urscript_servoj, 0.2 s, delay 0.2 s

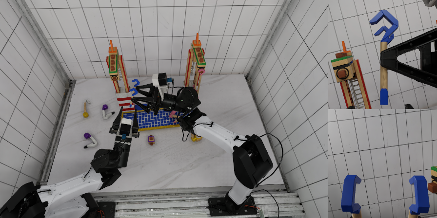R joints 36 99 74 46 -45 22, 329 82 387, 13 96 24, 99 -10 -13, 53. L joints -51 66 27 66 -37 32, 285 110 345, 91 -18 37, -10 -97 -24, 43. Camera -99 -2 933, 55 -2 -83, -4 -100 0
servoj([0.6315, 1.7310, 1.2878, 0.8033, -0.7790, 0.3886]) # right
rq_move(112) # right
servoj([-0.8883, 1.1518, 0.4791, 1.1536, -0.6401, 0.5591]) # left
rq_move(138) # left

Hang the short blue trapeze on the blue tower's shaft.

servoj([0.6315, 1.7285, 1.2878, 0.8033, -0.7790, 0.3878]) # right
rq_move(222) # right
servoj([-0.8485, 1.1866, 0.5272, 1.1273, -0.6010, 0.5372]) # left
rq_move(139) # left
